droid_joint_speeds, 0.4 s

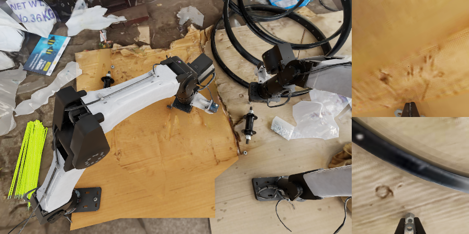R joints 8 99 60 -40 4 16, 333 -321 28, 20 -3 -98, -15 -99 0, 11. L joints -52 141 124 -60 1 67, 326 -59 18, 13 -18 -98, -86 47 -20, 2. Camera 76 7 547, 35 -2 -94, -5 -100 1

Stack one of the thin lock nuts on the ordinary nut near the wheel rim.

[0.00, 0.00, 0.00, 0.00, 0.00, 0.00, 1.00, -0.01, 0.00, 0.01, 0.00, 0.00, 0.00, 0.98]
